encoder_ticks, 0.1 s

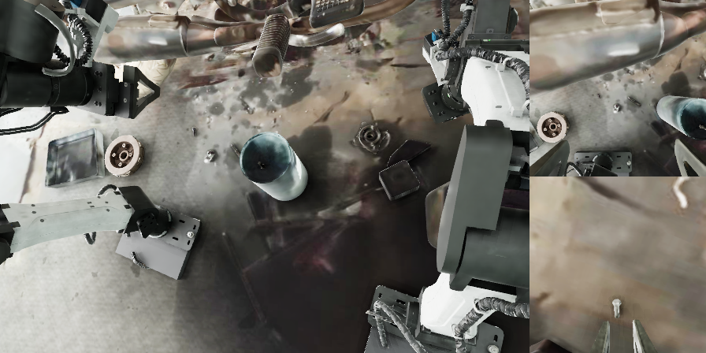R joints 7 109 71 -37 -6 -29, 392 -222 38, 24 13 -96, 60 -80 4, 22. L joints -26 65 92 -92 -12 -23, 197 230 315, 46 0 -89, -1 -100 -1, 94. Camera 49 -192 712, 16 37 -92, 33 -90 -30
2131,3292,2856,1626,1981,1719,22,1749,2791,3097,1005,1915,1786,94

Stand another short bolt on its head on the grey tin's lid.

2129,3308,2845,1632,1977,1695,22,1749,2791,3097,1005,1915,1786,94
